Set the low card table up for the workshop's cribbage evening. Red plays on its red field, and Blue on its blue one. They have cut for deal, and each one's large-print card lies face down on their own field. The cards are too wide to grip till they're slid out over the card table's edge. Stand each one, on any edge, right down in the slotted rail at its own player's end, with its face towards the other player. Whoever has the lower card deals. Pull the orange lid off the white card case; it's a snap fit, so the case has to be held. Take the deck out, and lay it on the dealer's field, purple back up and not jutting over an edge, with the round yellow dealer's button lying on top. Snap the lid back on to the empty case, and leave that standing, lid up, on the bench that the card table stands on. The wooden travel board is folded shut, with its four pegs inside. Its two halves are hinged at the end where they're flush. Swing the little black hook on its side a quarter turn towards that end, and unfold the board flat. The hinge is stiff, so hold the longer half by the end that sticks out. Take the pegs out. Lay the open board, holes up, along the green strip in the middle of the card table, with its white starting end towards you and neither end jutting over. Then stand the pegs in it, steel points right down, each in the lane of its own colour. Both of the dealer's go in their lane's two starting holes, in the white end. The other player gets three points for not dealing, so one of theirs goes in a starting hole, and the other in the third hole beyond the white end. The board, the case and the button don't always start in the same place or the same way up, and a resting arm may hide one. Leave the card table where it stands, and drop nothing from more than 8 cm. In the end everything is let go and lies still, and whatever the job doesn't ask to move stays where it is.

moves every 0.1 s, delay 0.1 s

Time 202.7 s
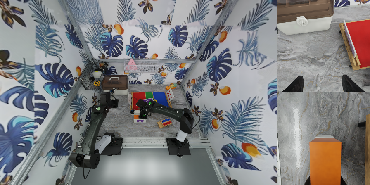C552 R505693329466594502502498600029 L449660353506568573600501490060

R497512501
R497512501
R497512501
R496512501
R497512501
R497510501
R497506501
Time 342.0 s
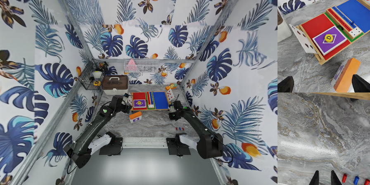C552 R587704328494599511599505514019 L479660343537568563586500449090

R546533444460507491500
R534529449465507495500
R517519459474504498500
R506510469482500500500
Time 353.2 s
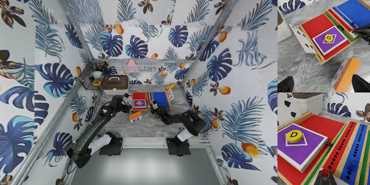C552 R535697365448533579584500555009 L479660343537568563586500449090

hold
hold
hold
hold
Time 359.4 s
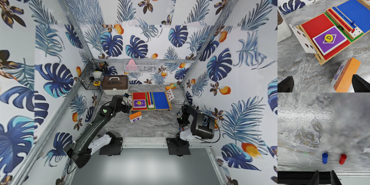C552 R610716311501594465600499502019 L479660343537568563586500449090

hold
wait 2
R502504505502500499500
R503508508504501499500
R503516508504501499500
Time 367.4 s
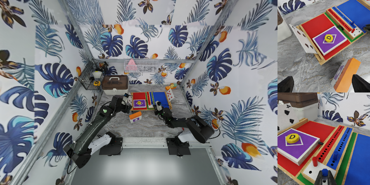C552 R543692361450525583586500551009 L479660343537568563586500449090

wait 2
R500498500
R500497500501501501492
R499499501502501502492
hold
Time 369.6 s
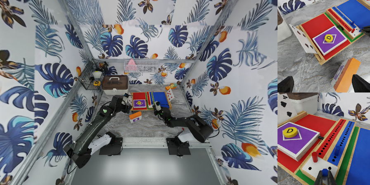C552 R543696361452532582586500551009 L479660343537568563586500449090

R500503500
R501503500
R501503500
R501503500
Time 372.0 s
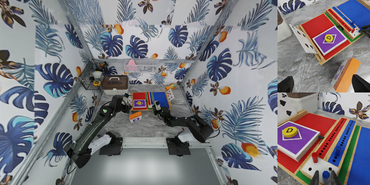C552 R542696361452534581586500551019 L479660343537568563586500449090

hold
hold
hold
R503505495496500497500
R506510491493500495500
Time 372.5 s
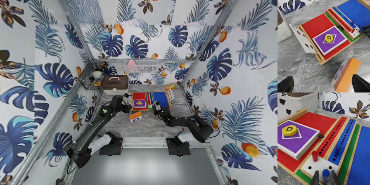C552 R542697361452534581586500551019 L479660343537568563586500449090

R512508481490500494500
R516503474489500493500
R522499468487500493500
R525501466484501493500
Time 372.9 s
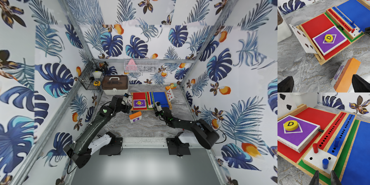C552 R545695357453539579586500551019 L479660343537568563586500449090

R529511465479501491500
R531518465474502490500
R533520465471502490500
R534517464470503490500
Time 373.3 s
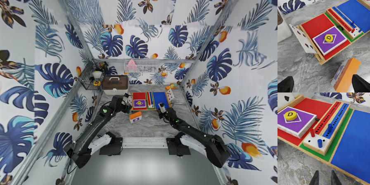C552 R555694348458555572588504548019 L479660343537568563586500449090

R538516460469503490500
R540516456467502490500
R545514451464502489500
R547513447463501488500
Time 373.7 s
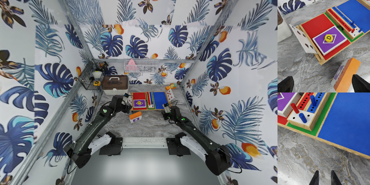C552 R569696340469576558592509537019 L479660343537568563586500449090

R554511443459501486500
R559511439456501484500
R568509438453503483500
R573509437450504482500
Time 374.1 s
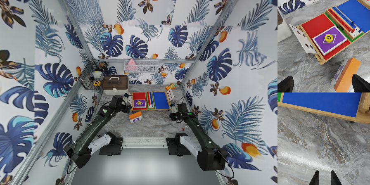C552 R589698330485595528597508522019 L479660343537568563586500449090

R577509442452505482500
R577507448455506482500
R564517461464505485500
R552527473472504489500
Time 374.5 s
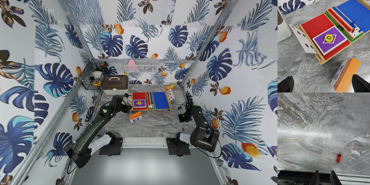C552 R614705318501599485600499504019 L479660343537568563586500449090

R526531476479501496500
R507531477484500502500
R497518480489498503500
R496506485493498503500
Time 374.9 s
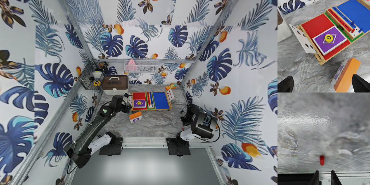C552 R620715314502595470600498500019 L479660343537568563586500449090

R497497489495497502500
R497495488495497502500
R495494487494497502500
R495494486493497502500
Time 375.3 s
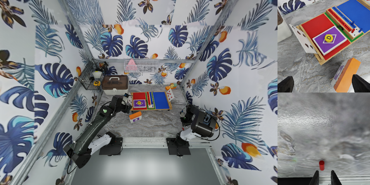C552 R620717314503596471600497500019 L479660343537568563586500449090

R495494486493498503500
R495495488494498503500
R496496491496499502500
R497497495
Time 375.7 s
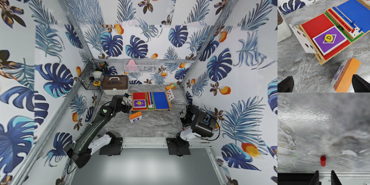C552 R619716312502594466600499502019 L479660343537568563586500449090

R499498498
hold
hold
hold
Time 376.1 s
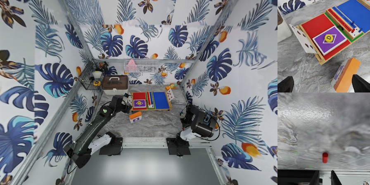C552 R619716311501593464600500503019 L479660343537568563586500449090

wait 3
R502504504502500499500
R504508507504501498500
R504516505504501498500
R503522503503501499500
R501522499500501500500
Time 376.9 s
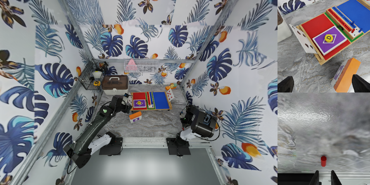C552 R619717311502594467600499503019 L479660343537568563586500449090

R500520498
R499514497499501501500
R499509497
R500506498
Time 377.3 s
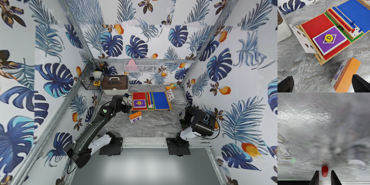C552 R619721310502594467600499502019 L479660343537568563586500449090

R500506498
R499506498
R499505499
R499505499
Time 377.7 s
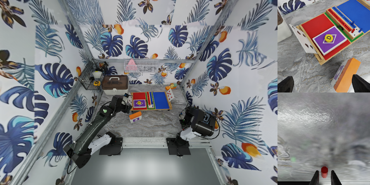C552 R619722310502594467600499502019 L479660343537568563586500449090

R499504499
R499503499
hold
hold
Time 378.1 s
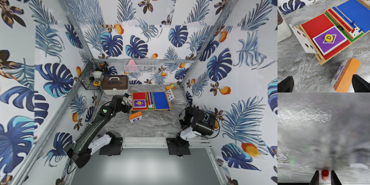C552 R619723310501594466600499502019 L479660343537568563586500449090

hold
hold
R500500500499500500481
R500500500499500500481
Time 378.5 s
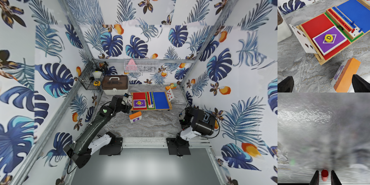C552 R619723310501594466600499502014 L479660343537568563586500449090

R500500500499500500492
R500500500499500500492
R500500500499500500492
hold
hold
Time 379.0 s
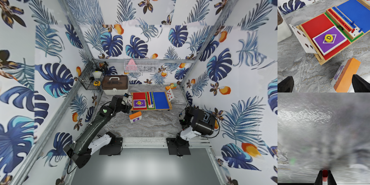C552 R619723310501594466600499502009 L479660343537568563586500449090

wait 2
R493492498499501503492
R487485496499502505492
R474473508509503507492
R464463523520504507492
R450458544535503507492
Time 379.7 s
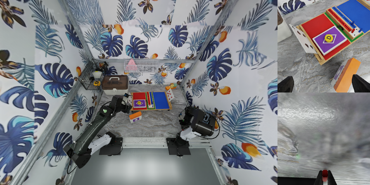C552 R614718311497595470600503501009 L479660343537568563586500449090

R439459555543502508492
R432460561547501509492
R430461563550501510492
R430457564552502511492
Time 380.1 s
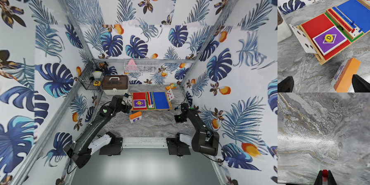C552 R597707324495599509600505509009 L479660343537568563586500449090

R430450568555502512492
R430443566555502514492
R431438564555502515492
R437438557551502516492
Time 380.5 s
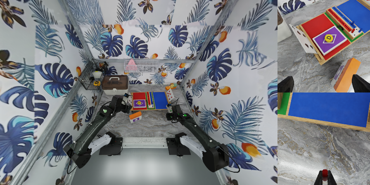C552 R573698338483584551597506522009 L479660343537568563586500449090

R441438551548501517492
R448438546545501517492
R450438540542500517492
R454439535540500517492
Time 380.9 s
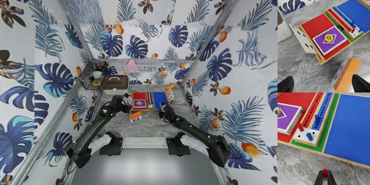C552 R553691349471558576595504532009 L479660343537568563586500449090

R457439531538500517492
R462446527534499515492
R466452523530499513492
R474460517524499511492
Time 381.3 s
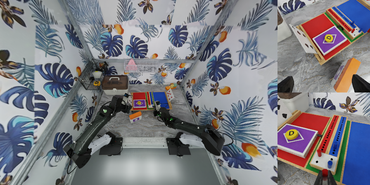C552 R541688355465540585593502537009 L479660343537568563586500449090

R481467512519499509492
R488469509515500509492
R492471507513500510492
R494480507512501510492
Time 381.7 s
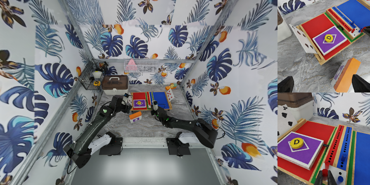C552 R536687358463532587592500539009 L479660343537568563586500449090

R494488508512501510492
R496503507508501506492
R498509506506501504492
R498495505507501505492
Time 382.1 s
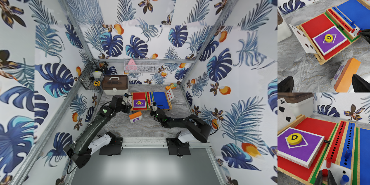C552 R535694359463532587592499539009 L479660343537568563586500449090

R498486504507501506492
R499486502506500504492
R500487502505500504492
R500487502505500504492
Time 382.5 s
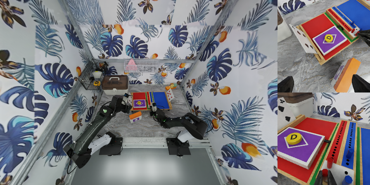C552 R535695360463530588592500539009 L479660343537568563586500449090

R499487502505500504492
R499487502505500503492
R499487502504500503492
R499489502504500503492
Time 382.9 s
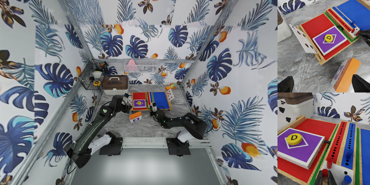C552 R535694359462528588592500539009 L479660343537568563586500449090

R499491502503501503492
R500493501
R500496501
hold
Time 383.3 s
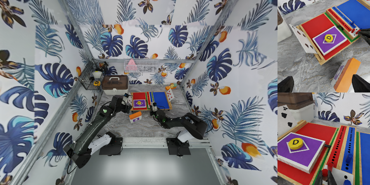C552 R534692360461524589592501540009 L479660343537568563586500449090

hold
hold
hold
hold
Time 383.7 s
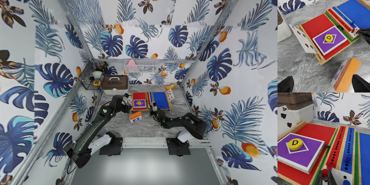C552 R535692360462524589592501539009 L479660343537568563586500449090

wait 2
R500501501
hold
R500502502
R500503502
R500503502
R500504502
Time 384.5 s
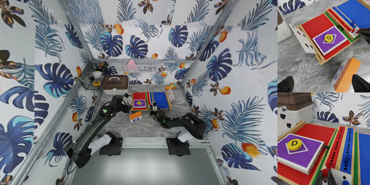C552 R535692360463524590592501538009 L479660343537568563586500449090

R500504501
R499504500
R499504500
R499504500
R499504500
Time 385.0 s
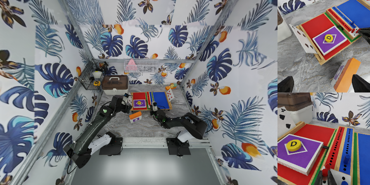C552 R535692361463524590593501538009 L479660343537568563586500449090

R499503500
hold
hold
hold
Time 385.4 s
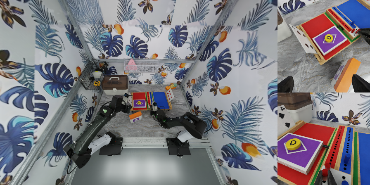C552 R535692361463524590592501538009 L479660343537568563586500449090

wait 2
R500500500
hold
R499501500501500501492
R499503500
R499505499
R500506498
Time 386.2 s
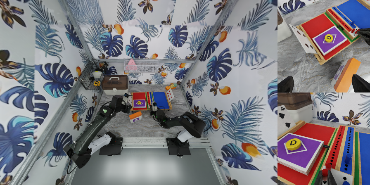C552 R535693361463524590592501538009 L479660343537568563586500449090

R501506497500500500492
R501505496
R501504495499499499492
R501504495
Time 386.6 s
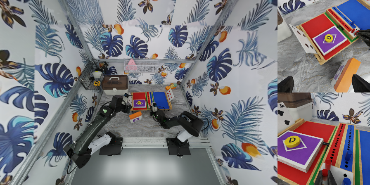C552 R535695361463524590592501538009 L479660343537568563586500449090

R502505495498500499492
R502509494496500497492
R503513494494499496492
R502515495491499494492
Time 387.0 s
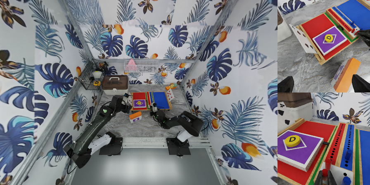C552 R535695360462524589592501538009 L479660343537568563586500449090

R502517496489499493492
R500515498489500493492
R499511500490500495492
R498504502493500497492
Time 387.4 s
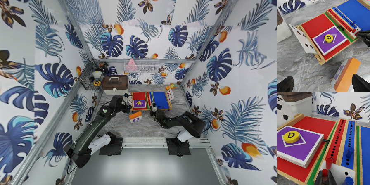C552 R535697360463531588592500539009 L479660343537568563586500449090

R498501503495500499492
R499501501497500499492
hold
hold
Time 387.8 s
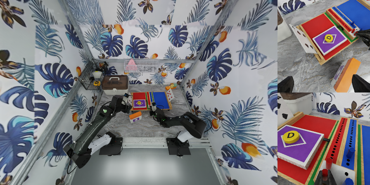C552 R535697361463532587592500539009 L479660343537568563586500449090

hold
R500501500497500499514
R500501500498500499511
R500501500498500500508
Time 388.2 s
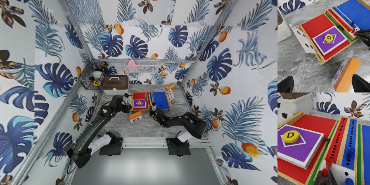C552 R535697361463534587592500539015 L479660343537568563586500449090

R500497500
R499494501
R499493502
R499495502
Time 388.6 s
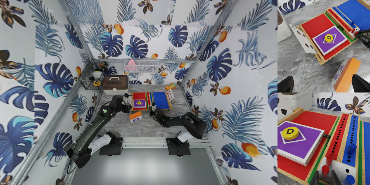C552 R535698360463536586592501539019 L479660343537568563586500449090

R499497501
R499497501
R499497501
R499498501
R499498501
R499498501
hold
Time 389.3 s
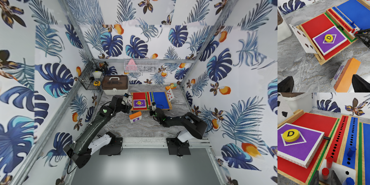C552 R534697361463535586592501539019 L479660343537568563586500449090

hold
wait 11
R504505496498501497500
R508509492495501495500
R514506482493501492500
